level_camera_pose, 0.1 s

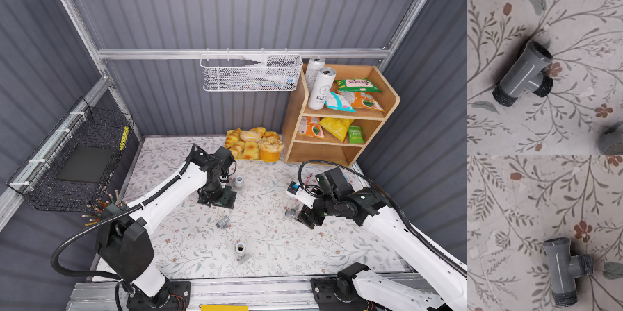R 239 651 291, -31 90 32, 58 -9 81, 79. L -51 647 304, 17 98 -5, 96 -17 -23, 79. Camera 791, -1 77 64, 100 1 0
R560663323469590532558491581079 L487662326517598495596483477079

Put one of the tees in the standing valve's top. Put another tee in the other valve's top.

R565665325472595516549500587078 L486666324507600506588496453078
